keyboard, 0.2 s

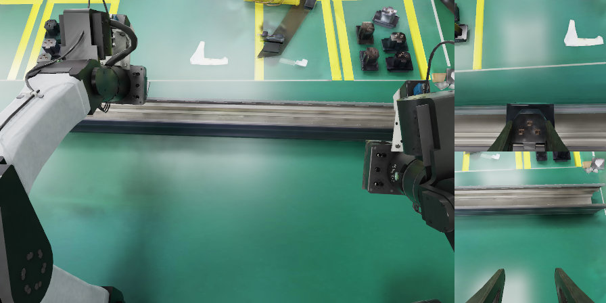R 212 532 244, 6 82 57, 100 -1 -8, 55. L -220 582 438, 2 81 58, 99 4 -10, 32. Camera 699, -5 89 44, 100 6 0

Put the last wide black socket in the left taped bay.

R> x1 L> a22 f3 w17 q1 x32
